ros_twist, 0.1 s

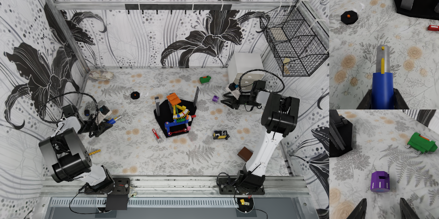R 467 -302 45, 43 74 -51, 87 -49 2, 47. L 285 332 84, 45 -54 -71, -78 -63 -1, 26. Camera -125 39 903, 52 1 -86, 0 -100 -1

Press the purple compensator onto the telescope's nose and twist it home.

right_twist: {linear: {x: 0.000, y: 0.000, z: 0.000}, angular: {x: 0.00, y: 0.00, z: 0.00}}
right_gripper: {position: 0.048}
left_twist: {linear: {x: 0.000, y: 0.000, z: 0.000}, angular: {x: 0.00, y: 0.00, z: 0.00}}
left_gripper: {position: 0.000}
